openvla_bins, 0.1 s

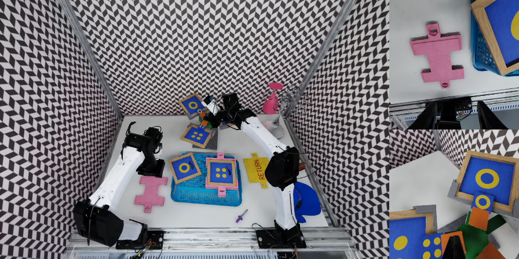R 58 -61 909, -67 1 74, 56 -64 52, 0. L -175 196 766, 2 63 78, 99 12 -12, 51. Camera 905, -1 -63 -78

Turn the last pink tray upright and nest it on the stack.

128 128 128 128 128 128 0 124 139 131 124 126 127 141
